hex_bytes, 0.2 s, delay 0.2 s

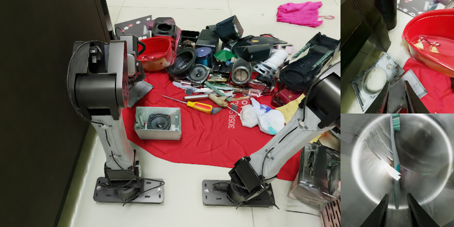R 551 679 407, 18 97 15, 62 1 -79, 40. L -168 632 660, -20 75 63, 94 -4 34, 31. Camera 705, -1 80 61, 100 2 0

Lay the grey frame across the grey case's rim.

81F7FC7A280080080091E80B800845800800800AD9
